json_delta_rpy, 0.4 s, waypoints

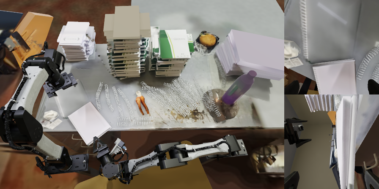R 88 242 35, 90 43 1, -2 6 -100, 93. L 332 384 166, 14 7 -99, 47 -88 1, 94. Camera -144 24 911, 48 -3 -88, -9 -100 -1

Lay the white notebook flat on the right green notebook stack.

{"right": {"position": {"x": 29.1, "y": 16.6, "z": -18.1}, "rotation": {"roll": -4.2, "pitch": -0.6, "yaw": -1.8}, "grip": 1.00}, "left": {"position": {"x": -7.8, "y": 3.8, "z": 12.6}, "rotation": {"roll": 0.2, "pitch": -0.3, "yaw": -0.5}}}
